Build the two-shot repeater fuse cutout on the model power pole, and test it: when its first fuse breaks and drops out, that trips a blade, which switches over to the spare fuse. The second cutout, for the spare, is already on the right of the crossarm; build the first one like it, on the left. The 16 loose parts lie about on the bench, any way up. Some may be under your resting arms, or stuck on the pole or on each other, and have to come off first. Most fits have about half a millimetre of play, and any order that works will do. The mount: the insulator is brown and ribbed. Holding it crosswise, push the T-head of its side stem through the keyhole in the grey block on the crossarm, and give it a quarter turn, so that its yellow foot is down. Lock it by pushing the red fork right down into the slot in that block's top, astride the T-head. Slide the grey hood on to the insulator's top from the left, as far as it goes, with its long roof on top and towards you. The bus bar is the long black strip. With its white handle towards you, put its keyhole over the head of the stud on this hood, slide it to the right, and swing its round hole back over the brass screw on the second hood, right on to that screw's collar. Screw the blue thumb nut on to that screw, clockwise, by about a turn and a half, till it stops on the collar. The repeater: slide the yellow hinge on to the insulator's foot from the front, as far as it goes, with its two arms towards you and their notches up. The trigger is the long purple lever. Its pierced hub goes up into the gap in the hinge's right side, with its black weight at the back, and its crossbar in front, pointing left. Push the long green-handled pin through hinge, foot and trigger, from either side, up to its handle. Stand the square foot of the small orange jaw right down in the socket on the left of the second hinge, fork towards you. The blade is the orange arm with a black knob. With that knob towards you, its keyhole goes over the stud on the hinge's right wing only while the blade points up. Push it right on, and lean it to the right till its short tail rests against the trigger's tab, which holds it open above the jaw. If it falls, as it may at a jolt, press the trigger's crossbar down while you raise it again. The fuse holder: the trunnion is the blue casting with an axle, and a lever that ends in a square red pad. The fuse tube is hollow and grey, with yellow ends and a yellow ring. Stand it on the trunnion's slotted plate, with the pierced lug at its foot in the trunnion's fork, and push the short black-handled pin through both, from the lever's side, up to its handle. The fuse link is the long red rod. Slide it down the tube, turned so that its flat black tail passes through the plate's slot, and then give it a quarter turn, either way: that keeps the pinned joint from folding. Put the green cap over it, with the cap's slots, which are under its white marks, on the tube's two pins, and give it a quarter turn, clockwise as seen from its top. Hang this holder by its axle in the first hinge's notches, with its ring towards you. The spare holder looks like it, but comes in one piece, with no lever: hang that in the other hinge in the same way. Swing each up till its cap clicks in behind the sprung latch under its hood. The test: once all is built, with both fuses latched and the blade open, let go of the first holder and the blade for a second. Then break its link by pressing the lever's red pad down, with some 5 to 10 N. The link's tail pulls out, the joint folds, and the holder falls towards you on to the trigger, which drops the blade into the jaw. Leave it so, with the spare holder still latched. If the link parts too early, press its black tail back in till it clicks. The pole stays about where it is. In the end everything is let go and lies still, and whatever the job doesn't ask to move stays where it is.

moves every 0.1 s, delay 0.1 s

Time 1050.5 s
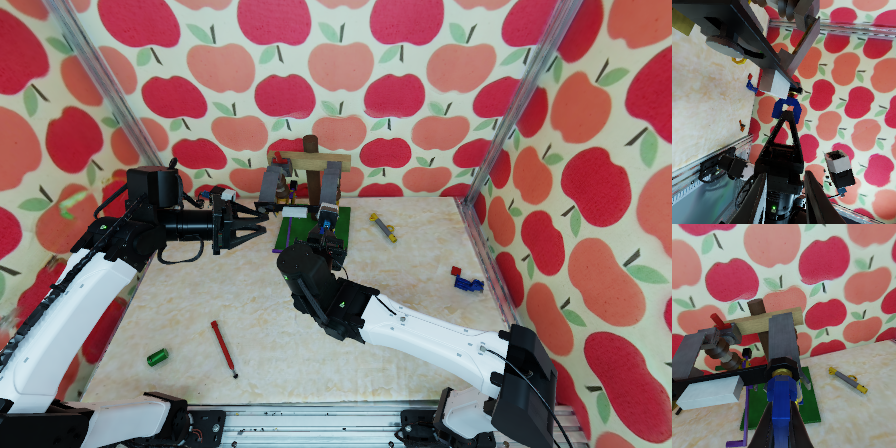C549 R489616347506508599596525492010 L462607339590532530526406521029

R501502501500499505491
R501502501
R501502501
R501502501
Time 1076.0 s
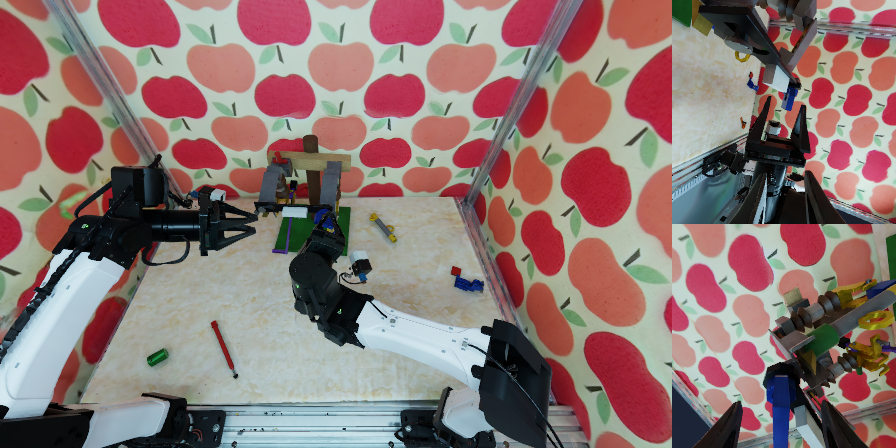C549 R490616348511500599463593504059 L457606337590532529526406521029

R500500500492500426500
R500500500492500421500
R500500500492500419500
R500500500492500417500
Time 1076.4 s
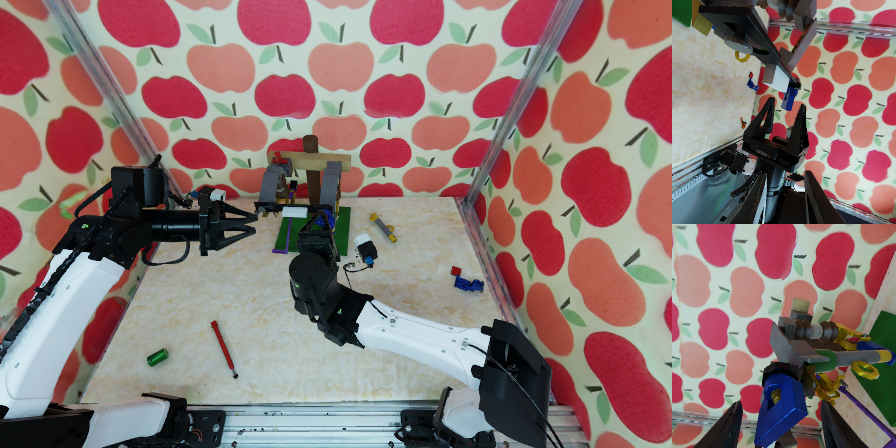C549 R490617348510499599528596498059 L457606337590532529526406521029

R500500500492500417500
R500500500492500417500
R500500500492500418500
R500500500492500418500
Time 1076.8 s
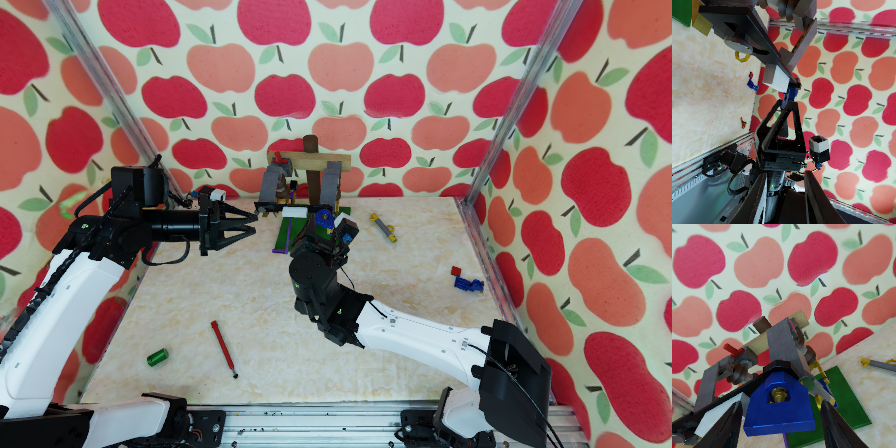C549 R490617348509498600592538493059 L457606337590532529526406521029

R501500500492500419500
R501499500492500419500
R501499500492500419500
R501499500492500419500
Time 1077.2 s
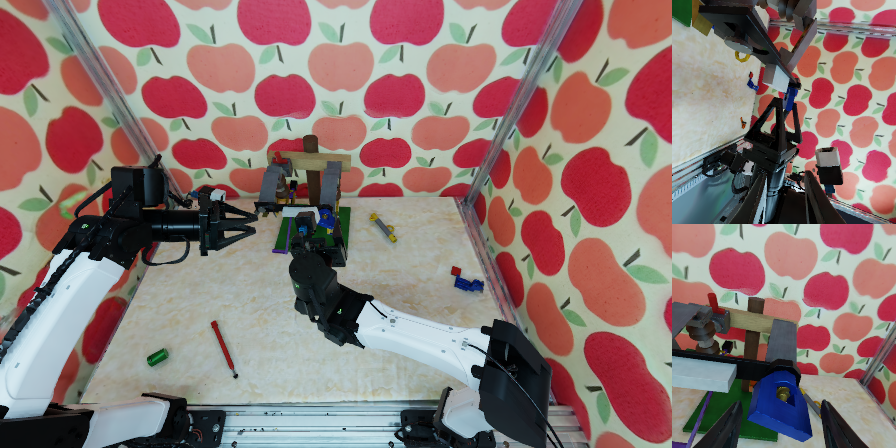C549 R490618348507499600592462493059 L457606337590532529526406521029

R501499500492500419500
R501499500494500441500
R501499500497500464500
R500498500499500482500
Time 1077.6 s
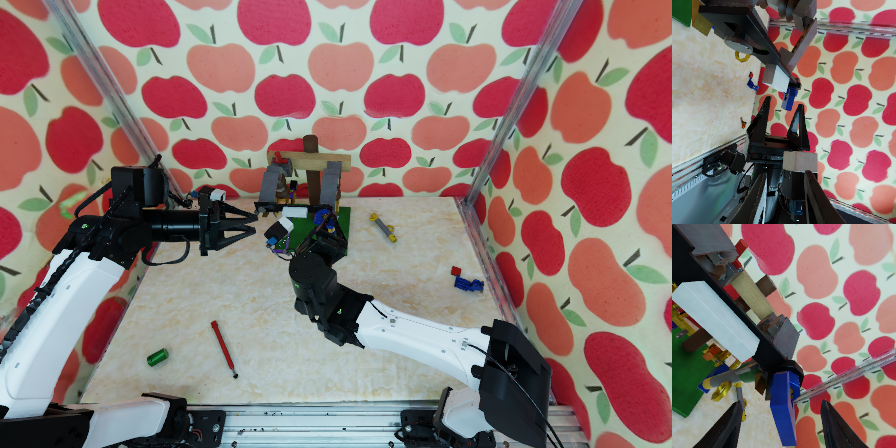C549 R490618348507501600554416497059 L457606337590532529526406521029

R501498500500500492500
R501498500501500497500
R501498500
R501498500
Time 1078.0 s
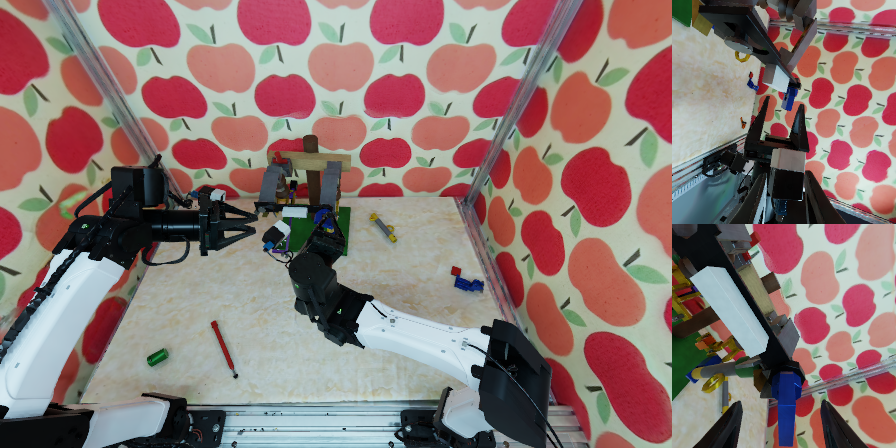C549 R491618348507501600543410498059 L457606337590532529526406521029

R501498500
R501498500
R501498500
R501498500
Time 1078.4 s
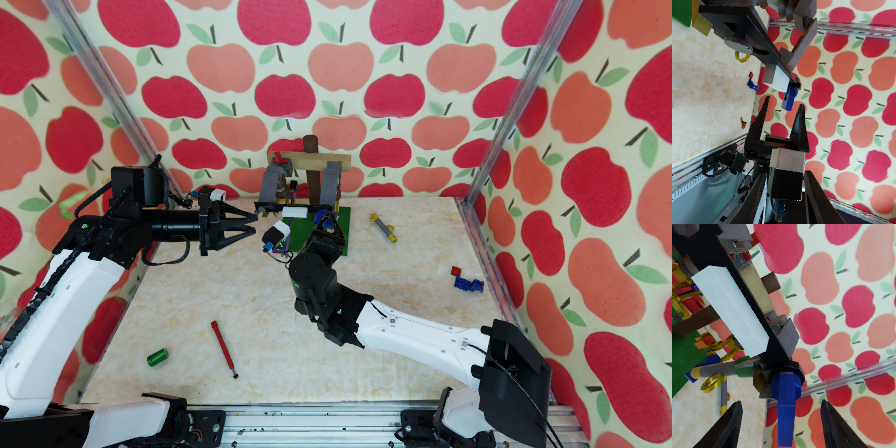C549 R491618348507501600543410498059 L457606337590532529526406521029

hold
hold
hold
hold
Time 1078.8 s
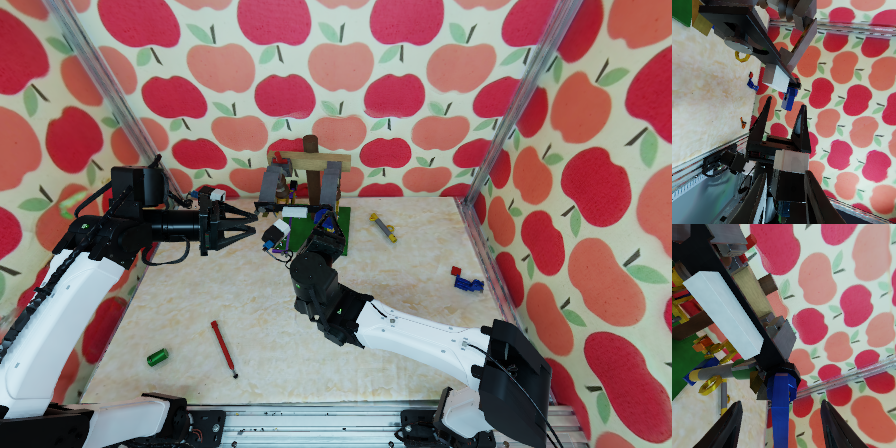C549 R491617348507500600544410497059 L457606337590532529526406521029

R500502500
R500502500
R500502500499500500460
R500502500499500500460
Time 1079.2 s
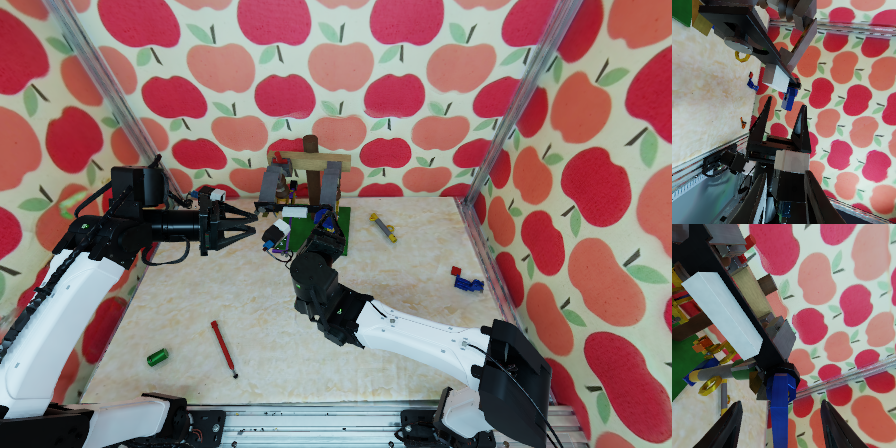C549 R491617348507500600545411497041 L457606337590532529526406521029

R500502500499500499460
R500502500499500499480
R500502500499500500491
R500502500499500500491
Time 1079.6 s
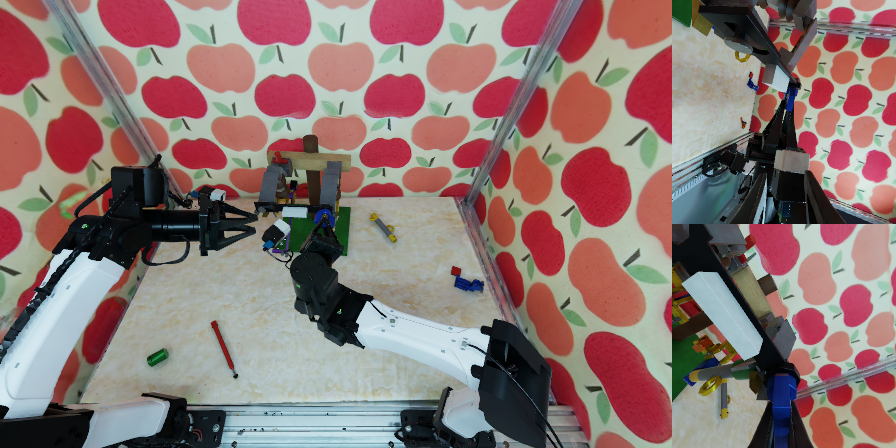C549 R491617348507500600545411497010 L457606337590532529526406521029

R500502500499500500491
hold
hold
hold
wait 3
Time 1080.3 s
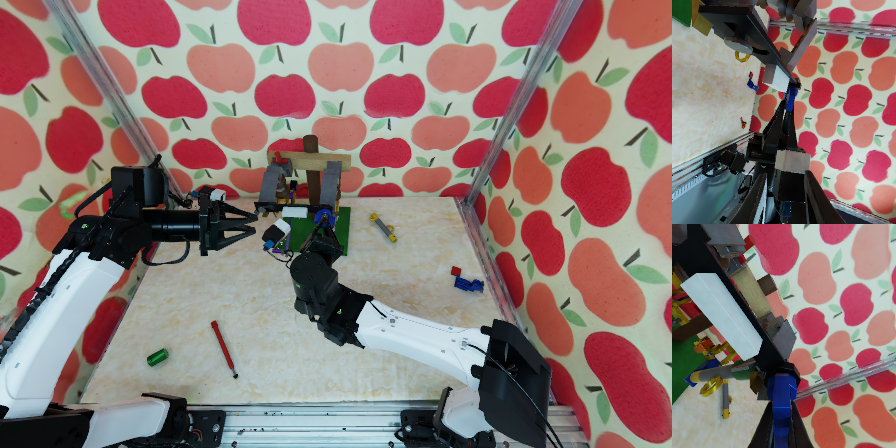C549 R491617348507500600546411497010 L457606337590532529526406521029

hold
hold
hold
hold
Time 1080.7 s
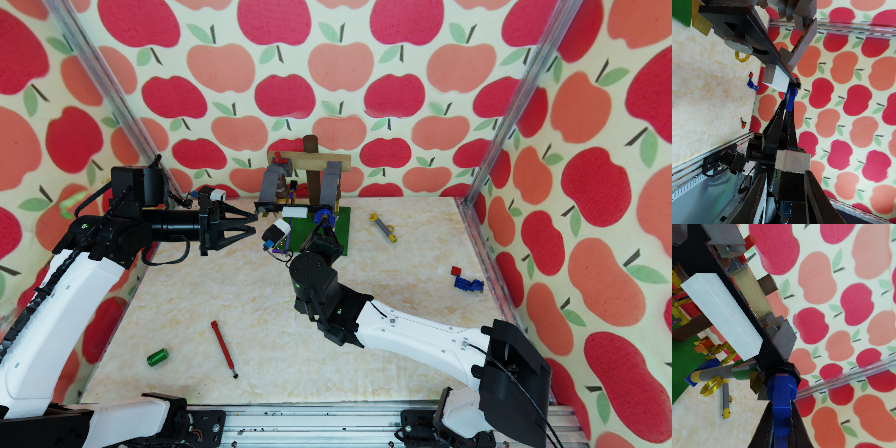C549 R490617348507500600546411497010 L457606337590532529526406521029

hold
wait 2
R501501500502500521506
R500501500505499544500
R500502500504499541500
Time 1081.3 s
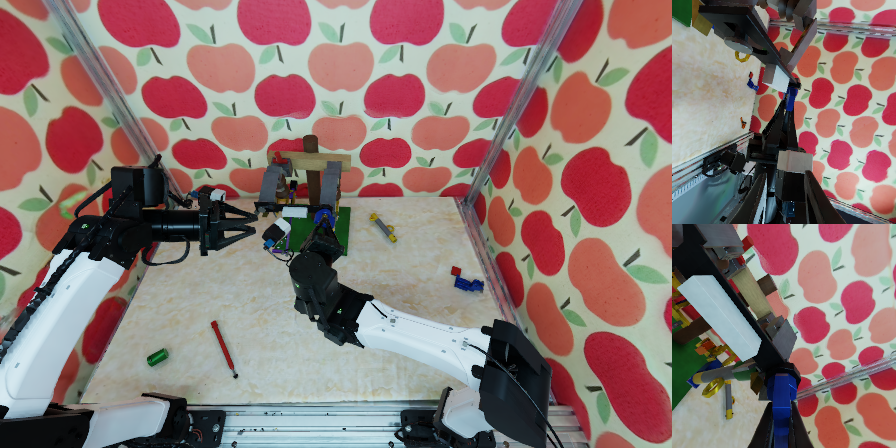C549 R490617348507500600556417496010 L457606337590532529526406521029

R501502500503500531500
R501502499503500523500
R501502500503500519500
R501501500503500517506
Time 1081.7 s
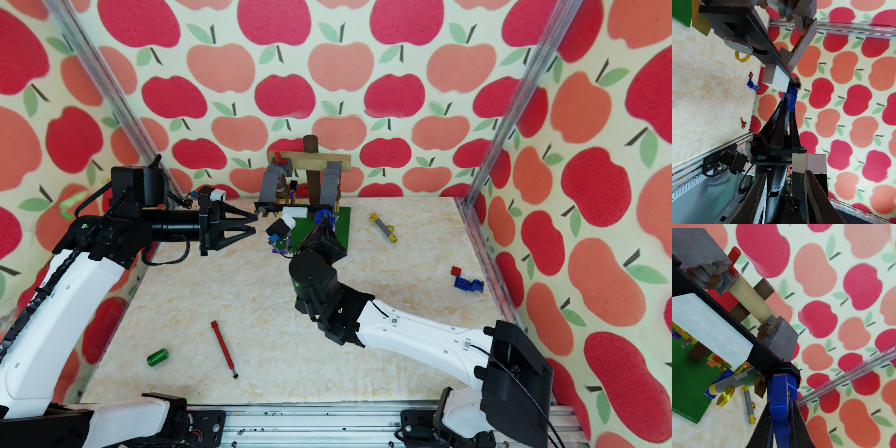C549 R490617348506501600565424496012 L457606337590532529526406521029

R501501500503500517500
R501502499503500516500
R501502499503500515500
R501502499503500515500
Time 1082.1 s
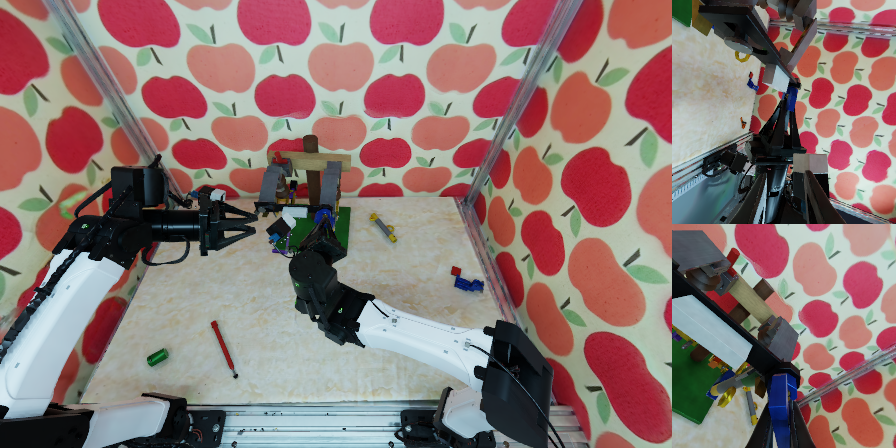C549 R490617348506501600566425496012 L457606337590532529526406521029

R501502500503500515500
R501502500503500515500
R501502500502501515500
R501502499502500515500
R501501499501500507490
R501501499500500500490
